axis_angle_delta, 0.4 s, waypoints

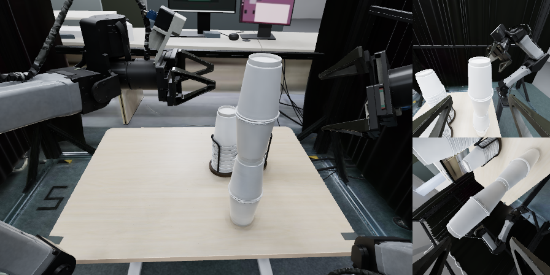R 145 -191 389, 51 72 -47, -72 6 -70, 92. L 218 12 408, -3 -100 0, -100 3 0, 92. Camera -236 35 571, 83 -4 -56, -4 -100 2

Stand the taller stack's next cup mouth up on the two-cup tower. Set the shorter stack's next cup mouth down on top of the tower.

done
